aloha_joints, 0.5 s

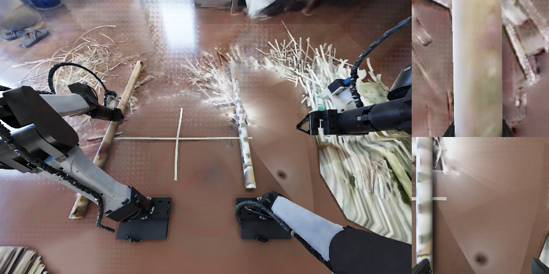R joints -35 76 79 -74 -13 -34, 248 -358 235, 39 1 -92, 1 -100 0, 92. L joints 31 123 83 -23 5 35, 433 482 26, 43 17 -89, -2 -98 -20, 38. Camera 56 -6 557, 43 0 -90, 0 -100 0
[0.547, 2.147, 1.451, -0.397, 0.079, 0.603, 0.40, -0.619, 1.334, 1.383, -1.293, -0.228, -0.586, 0.99]

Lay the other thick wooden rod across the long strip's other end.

[0.544, 2.104, 1.517, -0.529, 0.044, 0.578, 0.72, -0.619, 1.334, 1.383, -1.293, -0.228, -0.586, 0.99]
